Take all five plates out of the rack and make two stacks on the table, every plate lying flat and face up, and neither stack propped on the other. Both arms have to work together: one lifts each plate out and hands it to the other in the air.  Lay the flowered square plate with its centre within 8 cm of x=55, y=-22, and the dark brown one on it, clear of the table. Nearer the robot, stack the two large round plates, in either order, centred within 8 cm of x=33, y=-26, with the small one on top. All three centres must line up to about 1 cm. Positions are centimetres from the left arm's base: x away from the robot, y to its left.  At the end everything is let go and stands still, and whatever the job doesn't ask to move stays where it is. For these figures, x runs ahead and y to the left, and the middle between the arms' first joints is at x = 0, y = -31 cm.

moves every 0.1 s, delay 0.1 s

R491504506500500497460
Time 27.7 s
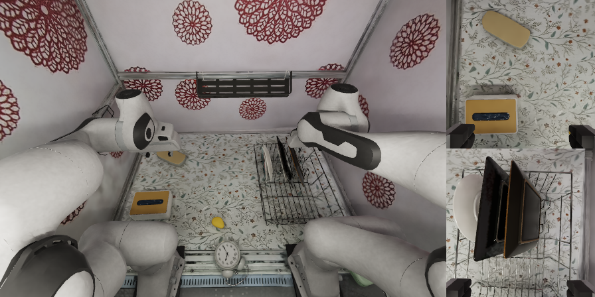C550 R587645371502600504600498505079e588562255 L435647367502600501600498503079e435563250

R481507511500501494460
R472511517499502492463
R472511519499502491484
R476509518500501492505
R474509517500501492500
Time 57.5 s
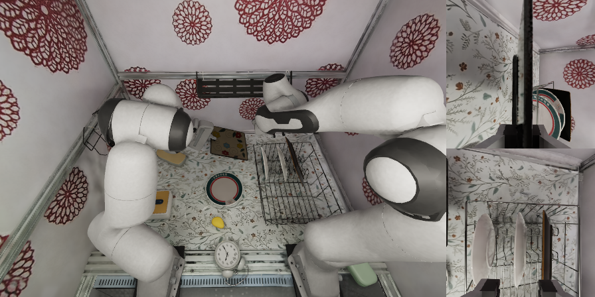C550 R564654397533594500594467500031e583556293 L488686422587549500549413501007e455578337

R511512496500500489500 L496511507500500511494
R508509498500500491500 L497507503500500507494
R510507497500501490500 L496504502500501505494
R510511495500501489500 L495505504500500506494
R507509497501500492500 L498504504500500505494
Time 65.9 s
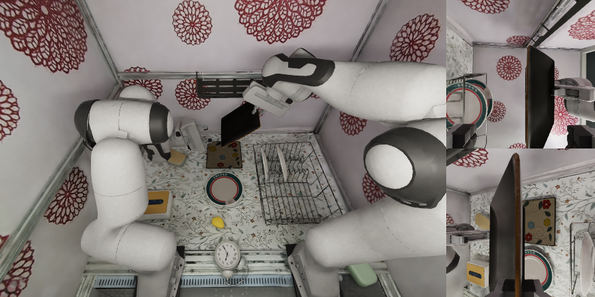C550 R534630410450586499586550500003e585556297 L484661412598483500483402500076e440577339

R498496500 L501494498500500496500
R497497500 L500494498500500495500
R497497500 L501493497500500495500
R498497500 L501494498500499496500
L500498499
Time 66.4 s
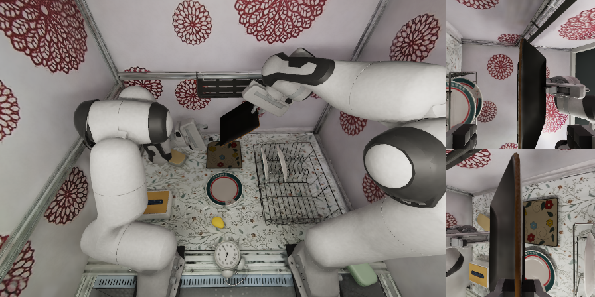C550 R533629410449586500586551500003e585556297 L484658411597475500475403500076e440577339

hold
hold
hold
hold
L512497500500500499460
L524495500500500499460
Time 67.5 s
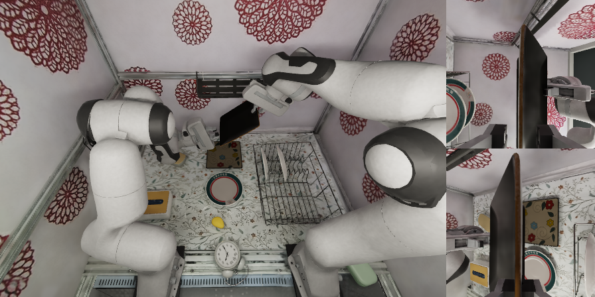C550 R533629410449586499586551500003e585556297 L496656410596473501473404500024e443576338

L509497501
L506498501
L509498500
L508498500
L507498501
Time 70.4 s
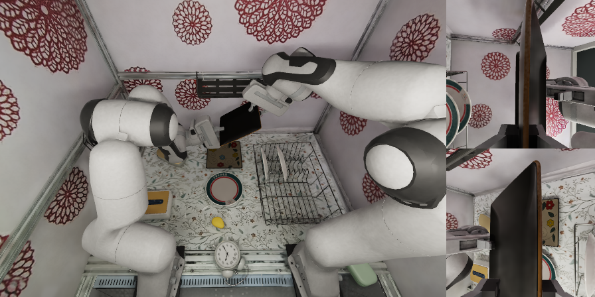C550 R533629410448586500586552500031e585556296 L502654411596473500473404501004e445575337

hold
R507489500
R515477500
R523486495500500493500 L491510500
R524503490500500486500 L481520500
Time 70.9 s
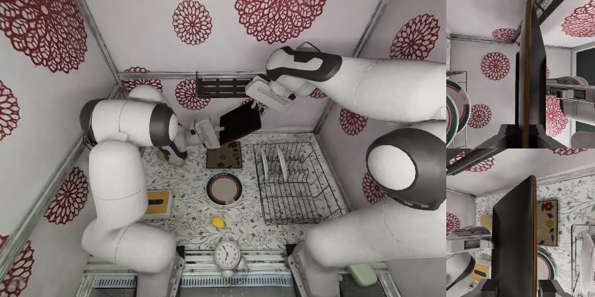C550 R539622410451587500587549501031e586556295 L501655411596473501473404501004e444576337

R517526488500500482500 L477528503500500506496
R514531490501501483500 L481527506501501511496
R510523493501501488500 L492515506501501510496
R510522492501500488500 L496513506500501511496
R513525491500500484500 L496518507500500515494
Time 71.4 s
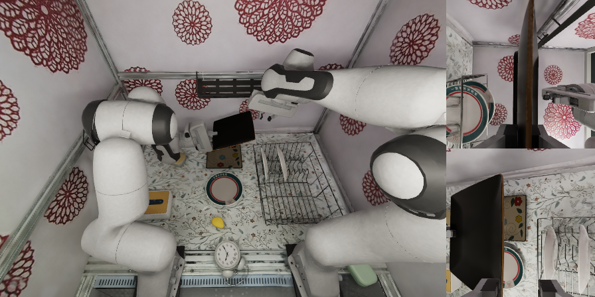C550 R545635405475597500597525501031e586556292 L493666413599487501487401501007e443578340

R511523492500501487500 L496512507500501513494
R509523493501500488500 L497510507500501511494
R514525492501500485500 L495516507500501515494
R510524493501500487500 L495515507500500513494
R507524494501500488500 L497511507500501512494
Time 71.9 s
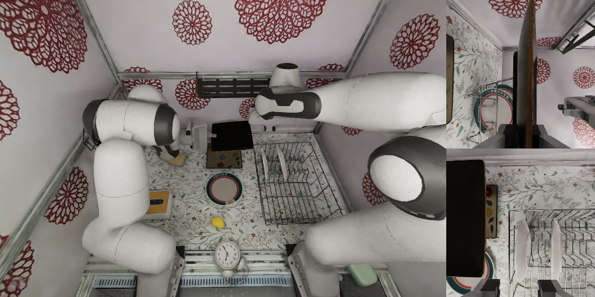C550 R551649401501600500600499501031e584556293 L491674417599513501513401501007e445577338

R513525493500501485500 L495515507500501514493
R511523492500501487500 L495514507500501513493
R508521494501500489500 L497510507500501511493
R511519495501500488500 L495513506500500512493
R511522493501500487500 L495513507500500512493
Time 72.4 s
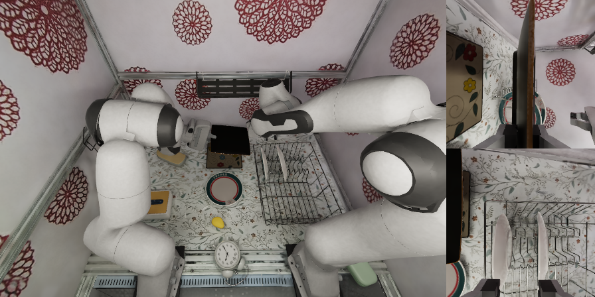C550 R557660397524597499597476500031e583556297 L488681421594535501535406501007e448576337

R504514496501500493500 L499506504500501506493
R505508498501500495500 L497507505500501508493
R506508497500500494500 L494511506500501510493
R505512496500500494500 L496512506500501510493
R503510498500500495500 L498508505500501507493
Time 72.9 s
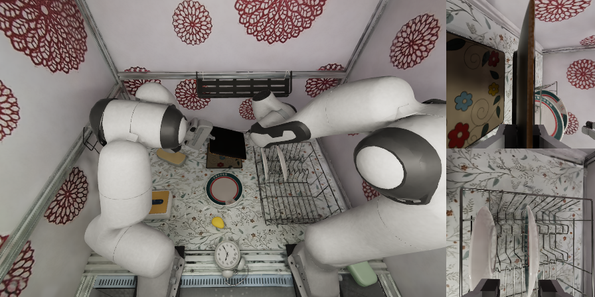C550 R559667395535594499594465500031e582557300 L487686423588548500548412501007e450577337

R504505499501500497500 L497506504500500506493
R502502499 L497505504500500506493
L498506504500501506493
L498506505500501506493
L497506505500501506493
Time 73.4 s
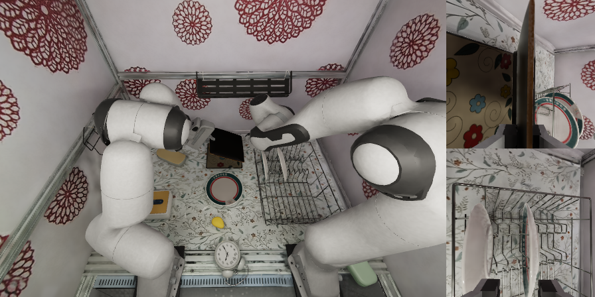C550 R559668395537593500593463500031e581557301 L486689424583556500556417501007e452577337

L497504503501500504493
L499502501
hold
hold
hold
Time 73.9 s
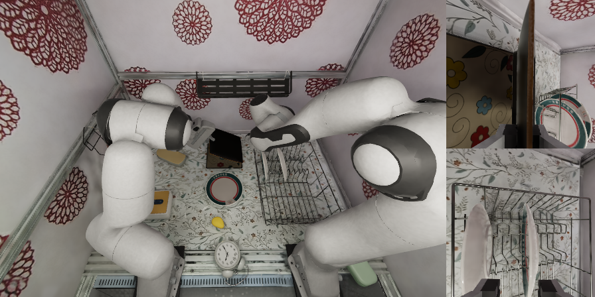C550 R560668395537593500593463500031e581557301 L485690425581559501559419501007e453578338

hold
R509506500500500501500 L502508501
R518512500500500502500 L504516500
R520515500500499503500 L503519500
R513514500500499503500 L502514501
R506512500 L499509502
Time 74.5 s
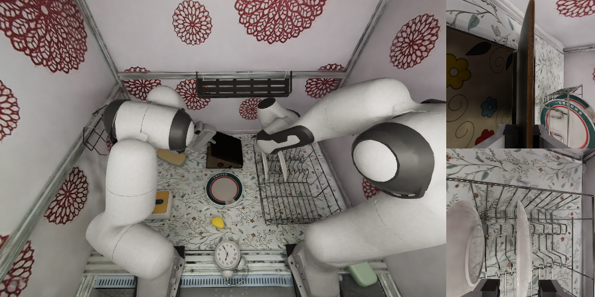C550 R566673394534594501594466500031e582557302 L486696425580559501559420501007e454581340

R505514501 L498510501
R506514502 L496515500
R506514501500500501500 L495516501
R510507501 L495515502
R515502501500500502500 L495516501
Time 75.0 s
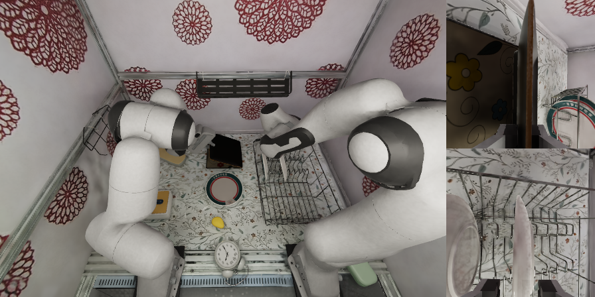C550 R569679394533594500594467500031e583558305 L484702425580559501559420501006e454584343

R517498501 L496515501
R514498500 L496513500
R510499499 L497509500
R508499500 L498505500
R508499500 L500503501
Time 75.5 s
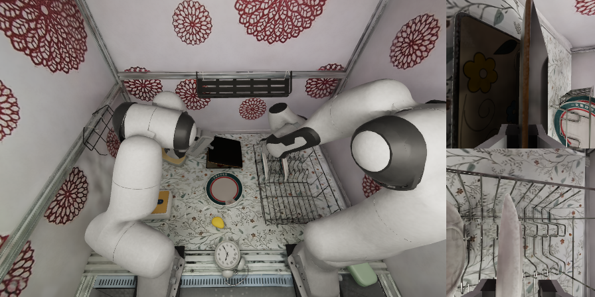C550 R576678395532595500595468500031e584558304 L483707425581559501559419501004e454587346

R508499500500500499500 L500502501
R506499500 L500502500
R505501500500500493500 L499502500
R504502500499500488500 L499502500
R502503501500500486500
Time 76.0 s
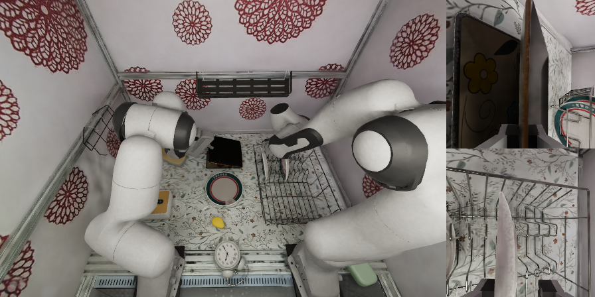C550 R579678394541591500591459501031e584558304 L483707425581559501559419501004e454587346

R501503502500501489500
R502501502500501494500
hold
hold
hold
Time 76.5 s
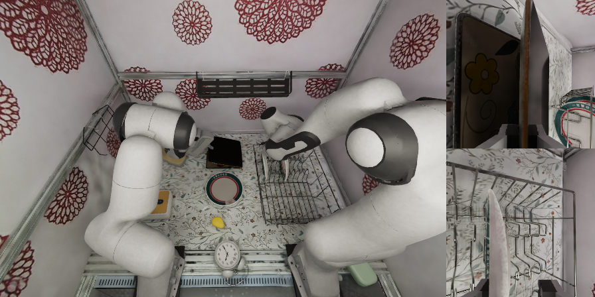C550 R579679395549587500587451500031e583558307 L483708425581559501559419500004e454587346

hold
R500500500500500500469 L500500500499500500540
R500500500500500500469 L500500500499500500540
R495488498500500496485 L500501500499500500540
R491477495500500492500 L500501500500500500540
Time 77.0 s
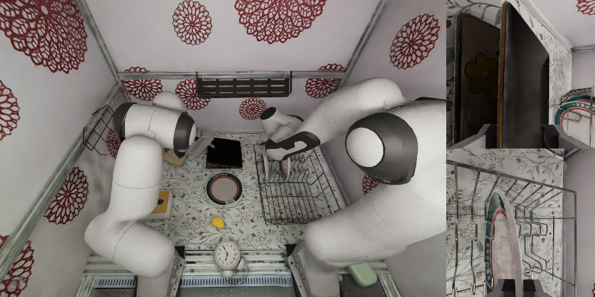C550 R579679394550586500586450500004e583558306 L483708425581559500559419501049e454588346

R485466494500500489500 L500501500500500500528
R485465493500500489500 L500500500500500500516
R488467493500500491497
R489466493501500492497
R494478495501500495497
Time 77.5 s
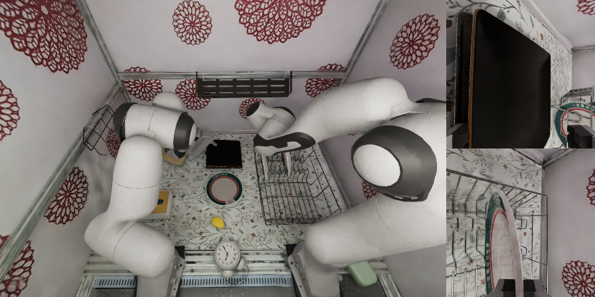C550 R572662391565576500576435500004e581557299 L483708425581559500559419501077e453587346

R497478494 L494496499
R500474494 L487491499
R498461491 L482486499
R497473493 L488490499
R497470491 L491485492500500496500
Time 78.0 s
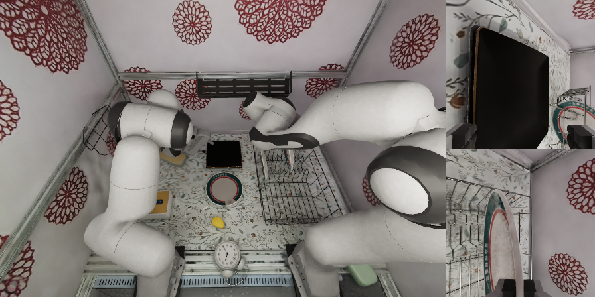C550 R571647387566575501575434500004e582556289 L477703425581559500559419501077e450584344

R498458490 L491478485500500492500
R493439487500500503497 L494466475501499485500
R488440485500500506497 L502465469501500482500
R486470493499500510497 L511473469500500482500
R484491499499500513497 L510476475500500485500
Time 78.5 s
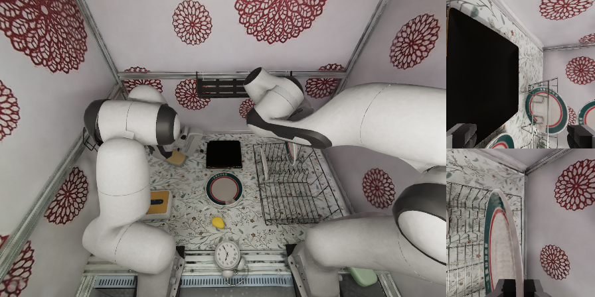C550 R566625382559580500580441500004e585556277 L478689413593536500536407501077e444577339

R487502502500500512497 L505480482501499488500
R487500501500500512497 L504479480501499488500
R485499501500500514497 L507477477501500486500
R486500501501500513497 L507480479500500487500
R487501501501499512497 L505480480500499488500
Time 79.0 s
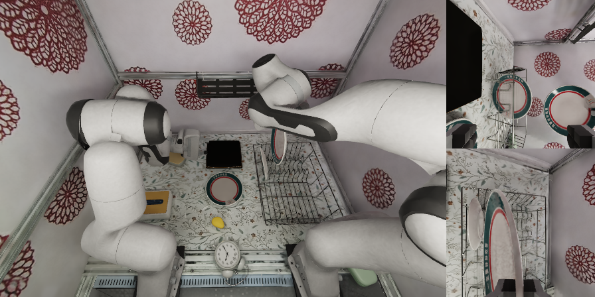C550 R558626383538592499592462500004e587556276 L481677403599513500513401501077e440573334

R485502500500499514497 L507477478501499486500
R487501501500500513497 L506479479501499487500
R487500501501500512497 L505481479500499488500
R484501501501500514497 L506478479500500486500
R486501500501500513497 L506479480500499488500
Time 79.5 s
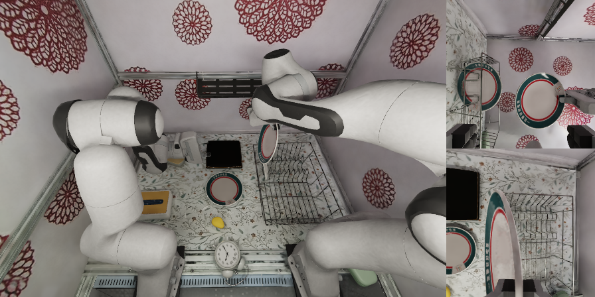C550 R550627384515599500599485500004e588556275 L484665392599487499487401501077e438570330

R486501501500500514497 L504483482500499490500
R481502502500500517497 L505482483501499489500
R486500501501500512497 L503489489501499493500
R488501501501500511497 L501499497
R483500500501500514497
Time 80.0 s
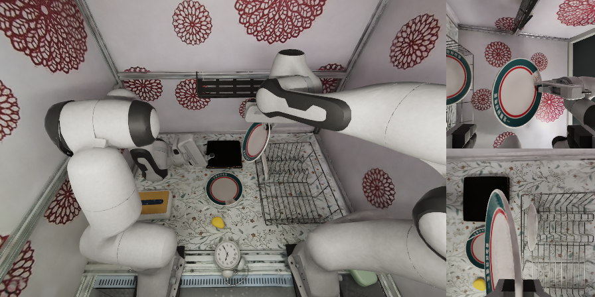C550 R543628384492600500600508500004e591557274 L486658385597474500474403500077e437568328

R487500501500500512497
R492501501500500509497
R489499501501500510497
R488500501501500511497
R492501500500500508497
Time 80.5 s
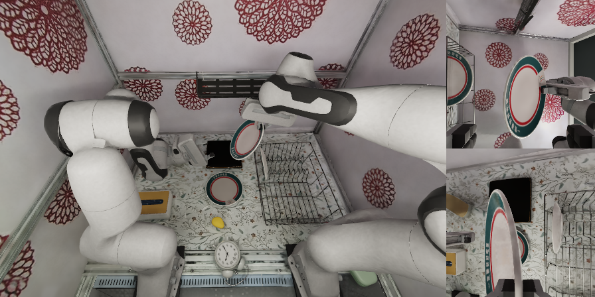C550 R536629385472596500596528500004e592557275 L486658386597474500474403500077e437568328

R495499501500500505497
R494499501501500505497
R493500501501500506497
R493500501501500507497
R494499502500500506497
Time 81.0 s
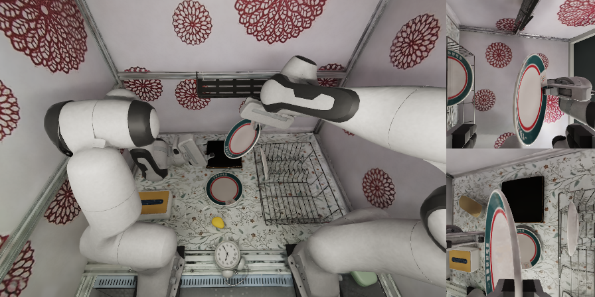C550 R533629385462593499593538501004e593557275 L486658386597475501475403500077e437568328

R497499501500500503497
hold
hold
hold
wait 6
L513497499500500500460
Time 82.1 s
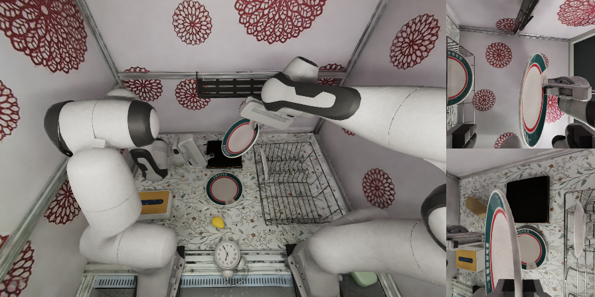C550 R532629385460592499592540501004e593556275 L486658386597475501475403500077e437568327

L525494499500499499460
L521496500500500500466
L515497501499500500487
L511496502499499500507
L518495500
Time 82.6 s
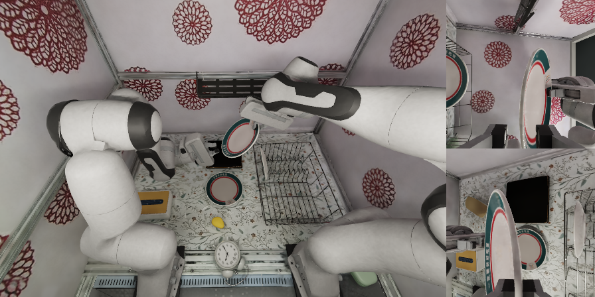C550 R532629385460592499592540501004e594557275 L495656386596474502474403500024e439567325

L515497500
L509498501
L506498501
L508497501
L508497501
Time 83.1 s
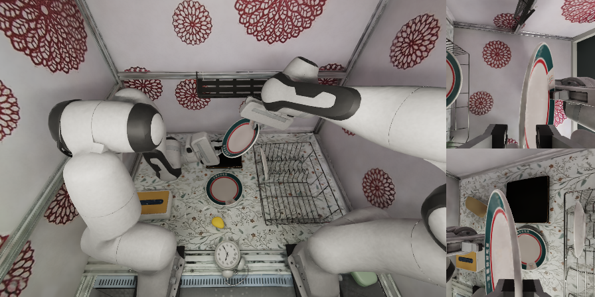C550 R532629385460592499592540501004e594557275 L502655385597474502474403500024e441566324

L507498501
L507499501
L506498501
L503499501
hold
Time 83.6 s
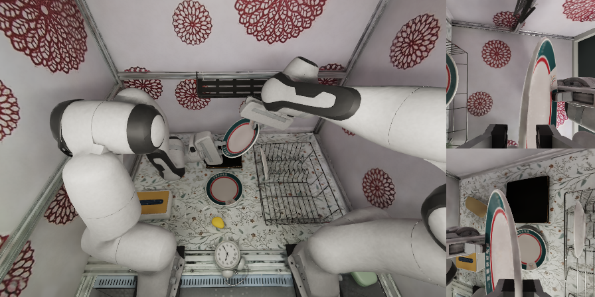C550 R532629385460592499592540501004e594557275 L505654385597474502474403500024e442566323

hold
hold
L499500501500500500476
L499500501500500500476
L500500501500500500489
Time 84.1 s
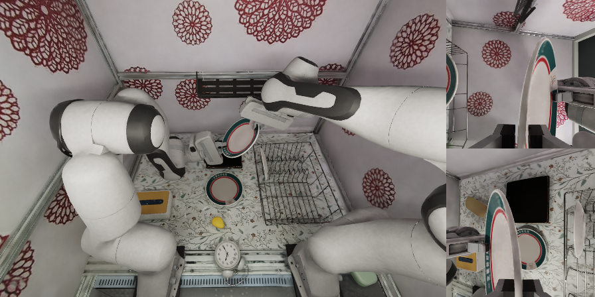C550 R532629385460592500592540501004e594557275 L504654385597474502474403500004e442566323

hold
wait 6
R500500500500500500527
R499500500500500501527
R499500500500500501523
L500498499
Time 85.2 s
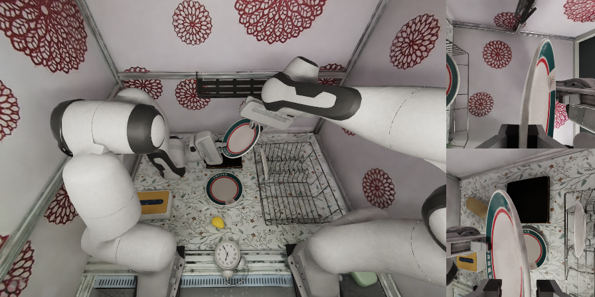C550 R532628385459591500591541500032e594557275 L505654386597475502475403500004e442566323

L500498499
hold
hold
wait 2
R505488500
R511476500
